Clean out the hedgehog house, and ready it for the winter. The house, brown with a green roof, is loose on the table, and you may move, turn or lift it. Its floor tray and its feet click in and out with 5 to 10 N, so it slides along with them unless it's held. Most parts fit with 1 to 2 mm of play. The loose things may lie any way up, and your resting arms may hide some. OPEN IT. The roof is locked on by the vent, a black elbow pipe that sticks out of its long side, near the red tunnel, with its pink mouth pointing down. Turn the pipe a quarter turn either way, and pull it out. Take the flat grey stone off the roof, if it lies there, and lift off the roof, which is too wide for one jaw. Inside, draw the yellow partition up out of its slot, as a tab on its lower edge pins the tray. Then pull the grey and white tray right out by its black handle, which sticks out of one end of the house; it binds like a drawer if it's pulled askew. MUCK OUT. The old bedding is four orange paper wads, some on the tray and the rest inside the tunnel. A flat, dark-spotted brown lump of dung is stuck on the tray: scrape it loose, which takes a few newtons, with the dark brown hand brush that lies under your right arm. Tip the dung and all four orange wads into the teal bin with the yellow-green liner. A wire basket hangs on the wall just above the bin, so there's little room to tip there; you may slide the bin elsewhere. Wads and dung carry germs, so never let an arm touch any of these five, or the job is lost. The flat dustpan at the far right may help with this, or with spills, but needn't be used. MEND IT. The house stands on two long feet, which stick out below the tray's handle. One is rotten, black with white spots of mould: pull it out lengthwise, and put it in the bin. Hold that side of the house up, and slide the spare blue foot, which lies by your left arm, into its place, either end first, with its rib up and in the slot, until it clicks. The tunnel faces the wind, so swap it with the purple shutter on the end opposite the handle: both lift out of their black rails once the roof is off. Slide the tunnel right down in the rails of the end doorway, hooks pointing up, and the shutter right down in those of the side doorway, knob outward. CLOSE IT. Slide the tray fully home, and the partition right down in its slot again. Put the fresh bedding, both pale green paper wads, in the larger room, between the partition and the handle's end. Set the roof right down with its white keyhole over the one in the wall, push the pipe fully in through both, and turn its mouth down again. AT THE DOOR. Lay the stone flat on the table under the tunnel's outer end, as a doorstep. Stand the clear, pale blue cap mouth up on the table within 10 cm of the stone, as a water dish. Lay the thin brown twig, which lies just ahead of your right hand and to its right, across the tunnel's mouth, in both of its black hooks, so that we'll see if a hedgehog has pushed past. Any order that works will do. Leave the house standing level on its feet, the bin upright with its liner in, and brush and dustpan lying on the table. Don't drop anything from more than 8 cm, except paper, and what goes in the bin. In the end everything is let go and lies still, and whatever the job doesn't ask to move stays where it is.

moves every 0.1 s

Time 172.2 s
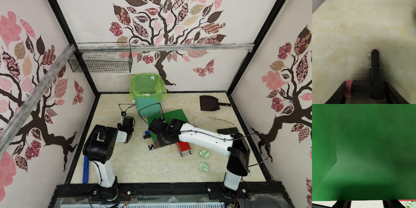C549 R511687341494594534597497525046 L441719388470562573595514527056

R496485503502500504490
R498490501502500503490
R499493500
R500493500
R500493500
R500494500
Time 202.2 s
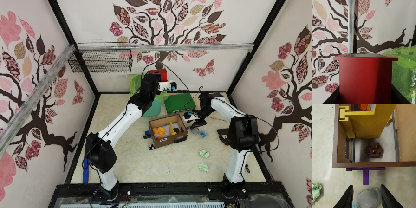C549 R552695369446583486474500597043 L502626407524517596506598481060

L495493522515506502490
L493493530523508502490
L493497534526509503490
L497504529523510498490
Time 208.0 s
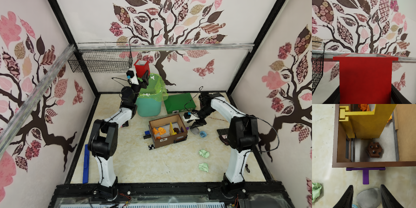C549 R552695369447583486474500597043 L480626422532460586592490462060

L500498499
L500498499
hold
R498508499 L503494489498500499490
R495516498 L505490479495500498490
R493520497 L508490466489501496490
R491520499 L512495458484501494490
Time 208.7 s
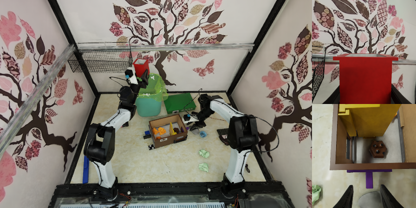C549 R551699367447583484474502597043 L480619415531460586592488462060

R491515502503500500500 L514505464482501493490
R492513503 L512521468477501494490
R492512503 L508536471472500494490
R493510503 L506544476471499496490
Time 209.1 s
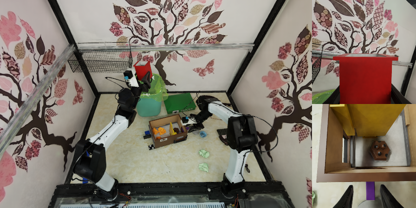C549 R550703367447583485474501597043 L483614402531467589590479461060

R494507503 L504545473472498496490
R496504503 L503547470472498497490
R497502502 L501551471472498498490
R497502501 L500554471472498499490
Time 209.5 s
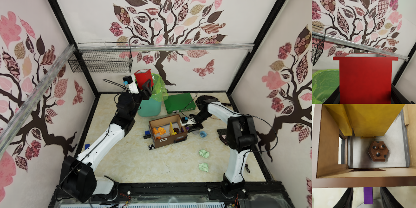C549 R549704367447584487474499597043 L484619389530485594589468467060

R497502500 L498557471472497500490
R497502500 L498559474472497501490
R498502500 L497563474472496503490
R499502500 L496566474471496504490
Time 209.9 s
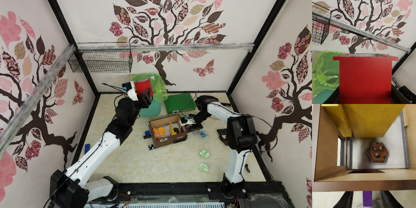C549 R548704368447584487474498597043 L484626379529503596589462474060

L495565476473496504490
L495567477473496504490
R500502499 L494568476473495505490
L495566478474495505490
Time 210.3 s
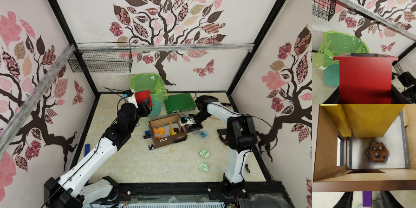C549 R548705367447584487474498597043 L483638372527522594590459483060

L494565475474494505490
L492566474475493505490
L491564472475493506490
L489565470476492506490
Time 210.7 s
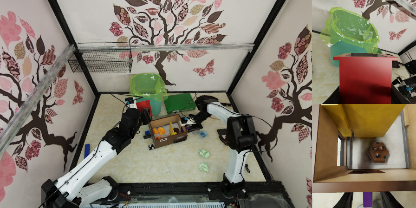C549 R548705367447584487474499597043 L483650365524540589591459493060

L488564469477491506490
L486565467477490507490
L486552475481491507490
L485551475482490507490
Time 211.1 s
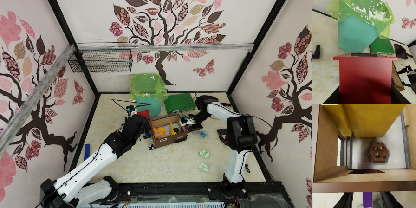C549 R548705367447584487474499597043 L482661357519554582592461504060

L484553472482489508490
L483559467480489509490
L483551473483490509490
L480551473482490509490
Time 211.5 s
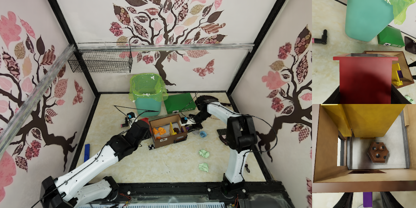C549 R548705367447584487474499597043 L481670350514564576592464513060

L480553471481489510490
L481557468480489511490
L480562466477488513490
L479564465476488514490
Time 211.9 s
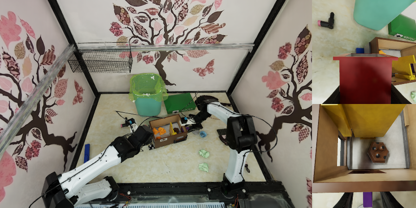C549 R548705367447584487474499597043 L480680344508575566592469524060

L478557469478488513490
L477556466478488513490
L477556464476488513490
L479551465478490512490
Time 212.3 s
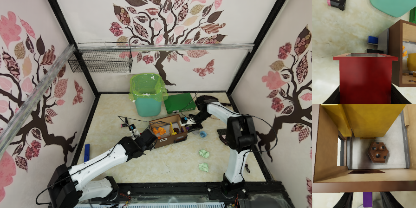C549 R548705367447584487474499597043 L478691338499584554591478536060

L477552464478490513490
L477549465479490513490
L477548466479490513490
L477540469482492512490
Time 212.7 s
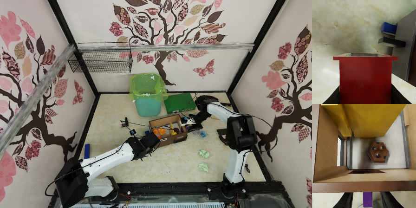C549 R548705367447584487474499597043 L478701333493590542588486545060

L477536472486494511490
L477533475488496511490
L478533478489496511490
L479530480490497511490
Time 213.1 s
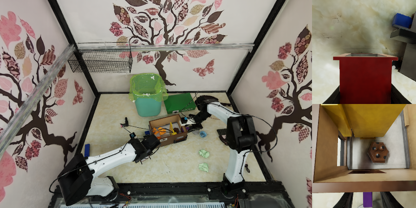C549 R548705367447584487474499597043 L477707331491592537587489548060

L480525481491497511490
L480523481492498511490
L479524481492498511490
L478526481492498511490
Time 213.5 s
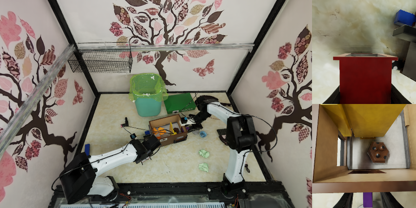C549 R548705367447584487474499597043 L477709331491592537587489549060

L478526482492498511490
L478524482492498511490
L478521482492498511490
L478518482492498511490
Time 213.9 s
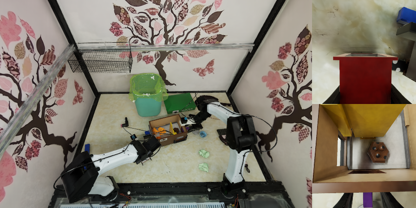C549 R548705367447584487474499597043 L477711331491592537587489549060

L477517481492498511490
L477517481491498511490
L476517480491498512490
L478515482492499511490
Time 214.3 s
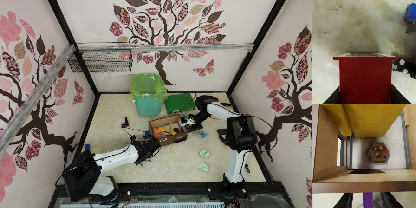C549 R548705367447584487474499597043 L476713330488593535587493550060

L483509486494499508490
L485507488495499507490
L486507488495499506490
L486506489495499506490
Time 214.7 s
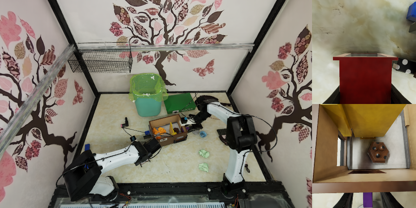C549 R548705367447584487474499597043 L475714329486593535587494549060

L487506489495499505490
L488506490495499505490
L489505490495499504490
L489505491495499504490
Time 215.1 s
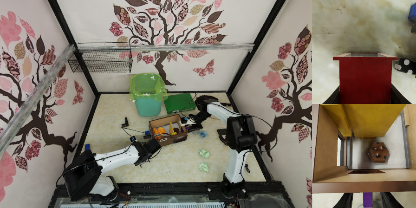C549 R548705367447584487474499597043 L475714329486592535587495549060

R500500500500500500460 L493504494496500503490
R500500500500500500460 L497503497498500502490
R500500500500500500479 L500502499499501501490
R500500500500500500490 L502501501500501500490
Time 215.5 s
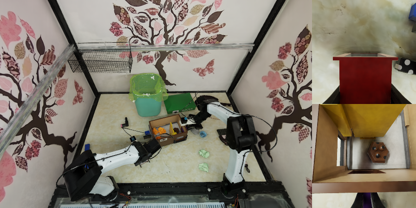C549 R548705367447584487474499597011 L475714329485592535587495549060

R500500500500500500490 L502501502500500500527
R500500500499500500490 L502501501500500500527
L502501502500500500524
L505497504
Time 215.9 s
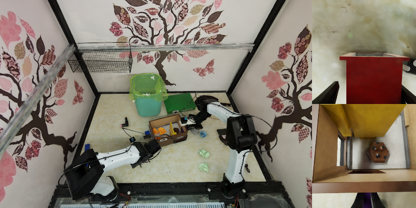C549 R548705367447584487474499597011 L473716328482593533587499550085

L508495506503501496500
L508495506503501496500
L508495506503501496500
R500492500 L507495506502501497500
R500484500 L506495505502501497500
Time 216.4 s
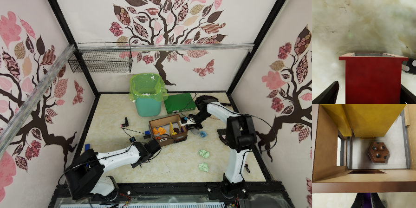C549 R548705367447584486474500597011 L473716328483593533586498550085

R500476500 L505495504502501498500
R501468499 L505495504
R501467499 L504483502
R501468498 L503472500
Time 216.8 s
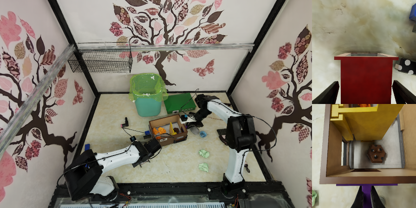C549 R548700368447584484474501597011 L475713329486592535586494550085

R501474498 L500460498501503500500
R501479498 L493457495500505502500
R501483499503500501490 L487461493498506505500
R500484500504500501490 L476473497499513507500
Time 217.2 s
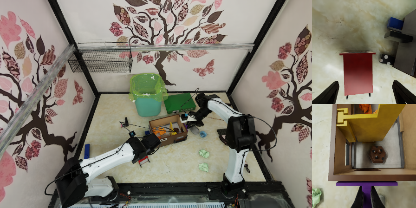C549 R548698367448584483474503596011 L477698330491592539588489546085

R500484501505500501490 L467485502501519508500
R500484501505500501490 L458494507503524509500
R500484501504500501490 L457501509504528509500
R500487502504500501490 L461502512504532508500
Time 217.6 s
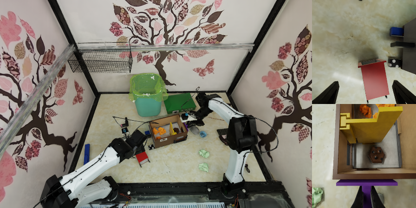C549 R548695367447584485474501597011 L463694332494589544595492530085

R500493502 L465500516505534507500
L468497518506536506500
L472496518507538506500
R500502500 L475497518507539505500
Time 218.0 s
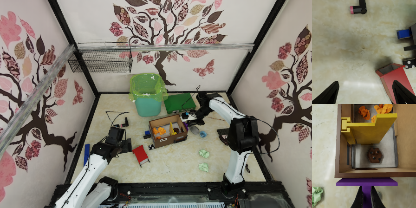C549 R548693367447584487474499597012 L448693337501587549600495507085

R500502500 L481498517507537504500
R500502500 L489498515507533503500
R500502500 L495498513507530502500
R500502500 L496497513507526502500
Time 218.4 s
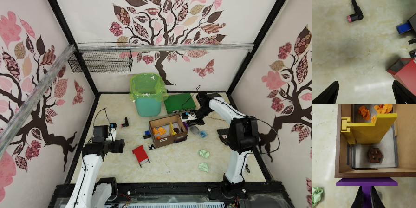C549 R548693367447584487474499597012 L441692339511586550598498483085

L494497513507521501500
R500502500 L495495514507518501500
L496492514508515500500
L499490514508512500500
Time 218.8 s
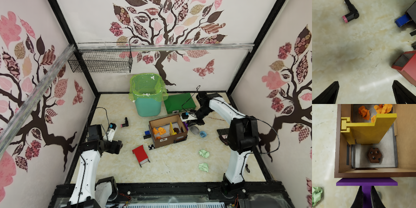C549 R548693368447584487474499597012 L438694340517586548595498469085

L498489513508510500500
L497491513507509500500
L494491513507509499500
L495492512506508499500
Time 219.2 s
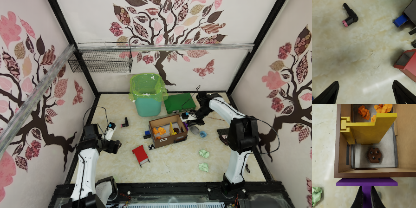C549 R548693368447584487474499597012 L436693341520585549593499463085

L498492511506507499500
L501493509505505499500
L502494508505504499500
L501494508504502499500
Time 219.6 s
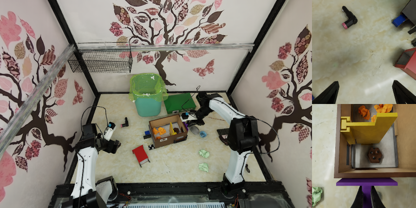C549 R548694367447584487474499597012 L436693342521584550592500460085

L501494508504502499500
L501494508504502498500
L500495508504501499500
L500496506503501499500
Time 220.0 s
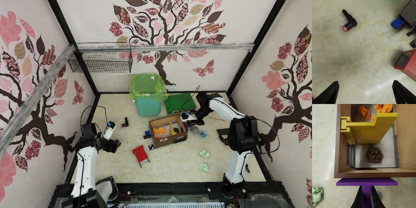C549 R548694367447584487474499597012 L436692343523583551591500459085

L500498504
L500499502
hold
hold
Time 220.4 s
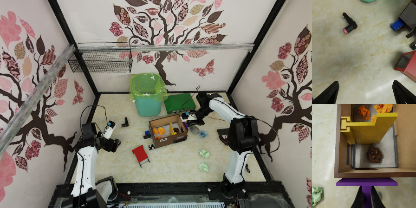C549 R548694367447584487474499597012 L436691344524582552591500458085

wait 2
R508499499499503499490
R515498497498507498490
R517495490498514496490
R517489486498520494490
R511485483499524494490
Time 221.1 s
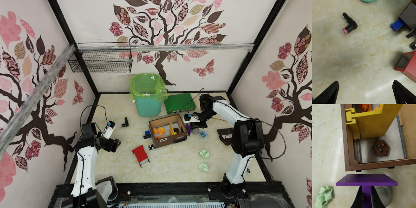C549 R553694363448585489486505599012 L436691344524582552591500458085

R508485485500526493490
R504491485499528494490
R501494485499528494490
R499495487499529495490
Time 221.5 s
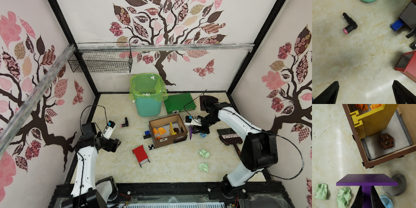C549 R554691354452588498511508599012 L436691344524582552591500458085

R498495490500530496490
R496495493501531498490
R494495494502531499490
R492495496503532500490
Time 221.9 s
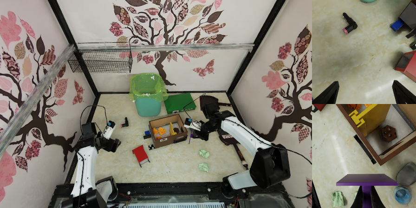C549 R553691347456590508536509593012 L436691344524582552591500458085

R491494499504532502490
R491495501505532504490
R490495503505533505490
R489495504505533506490
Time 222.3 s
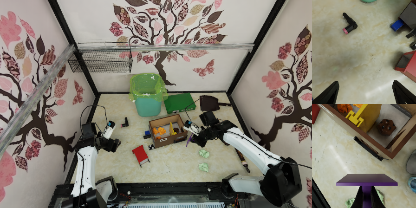C549 R550692341460590519560510580012 L436691344524582552591500458085

R487495506506533507490
R487495507506533507490
R487496507506534508490
R487494508507534508490
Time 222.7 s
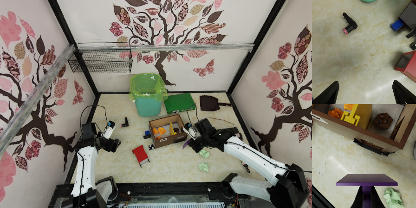C549 R547694336464589529578512561012 L436691344524582552591500458085

R488494509508533509490
R490491513508527508490
R490489517509526509490
R489488518509524509490
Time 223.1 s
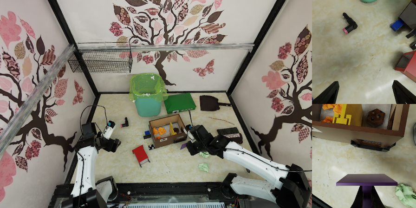C549 R544696334469588537589513543012 L436691344524582552591500458085

R489489517509521508490
R490489519509517507490
R491489522509514506490
R491490523508511506490
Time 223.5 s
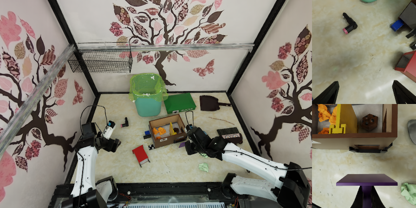C549 R543695336472586543594515531012 L436691344524582552591500458085

R490490522508509505490
R491489520508507505490
R492487518508505504490
R492486516508504504490
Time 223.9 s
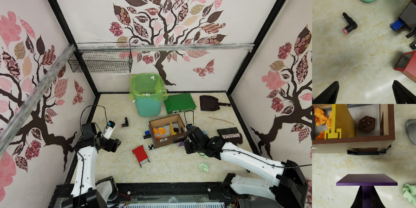C549 R543696337473586544595516527012 L436691344524582552591500458085

R492487516508503504490
R492487516508503504490
R492487516508503504490
R492488514507503503490
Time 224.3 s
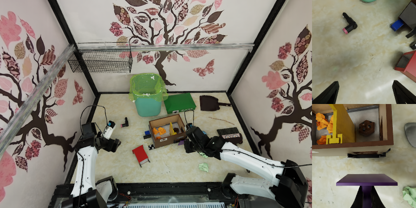C549 R542695339473584547595516526012 L436691344524582552591500458085

R494489510506502503490
R495491507504501502490
R496492504503500502490
R497493502
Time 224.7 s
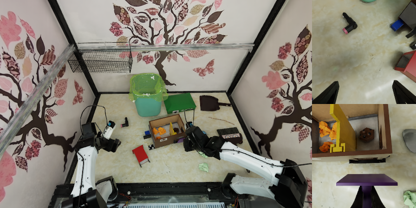C549 R541694341473582551595516525012 L436691344524582552591500458085

R498496500
R499498499
hold
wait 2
R498500504499499500490
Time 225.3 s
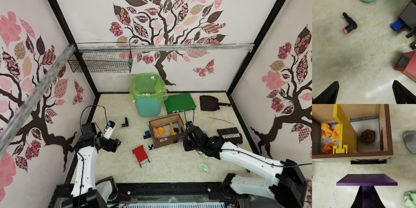C549 R541693341472581551595517525012 L436691344524582552591500458085

R497500509498499500490
R497501509
R497505509496498499490
R497506507496497499490
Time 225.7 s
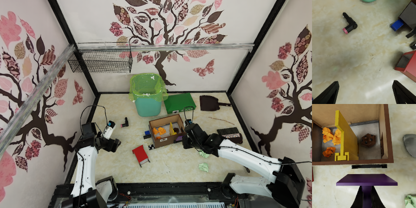C549 R540692344472581551595517524012 L436691344524582552591500458085

R496506508496497499490
R497505505497497499490
R497505505497497499490
R497505505497497499490
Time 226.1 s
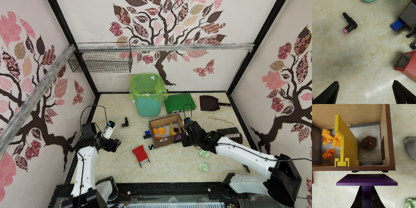C549 R539692346472582550595517525012 L436691344524582552591500458085

R497506507496497499490
R498506505496497499490
R499506502497497500490
R500506499497498500490
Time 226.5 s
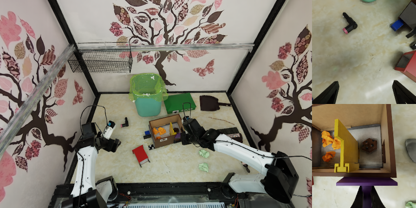C549 R538692348472583548595517525012 L436691344524582552591500458085

R500506499498498500490
R500505499
R500506499
R500505499
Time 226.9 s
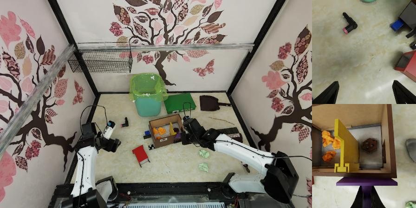C549 R538692348471583548595518526012 L436691344524582552591500458085

R500505499
R500504499
R501503499
R501503499
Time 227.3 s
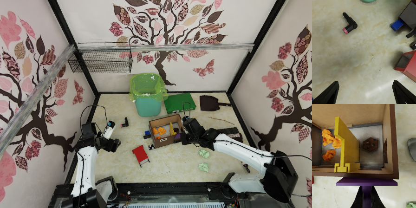C549 R538693348471583547595518527012 L436691344524582552591500458085

R501503499
R501503499
R501503499
R501503499
R501503499
R501502499
R501502499
R501501499
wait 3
R501503500
R501506500
R501509500
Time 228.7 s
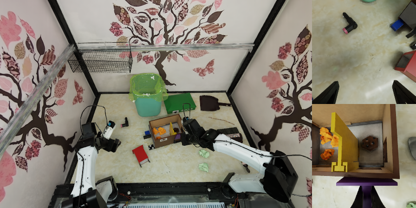C549 R538695348471584546595518527012 L436691344524582552591500458085

R500509501
R499508502
R499508502
R499506501
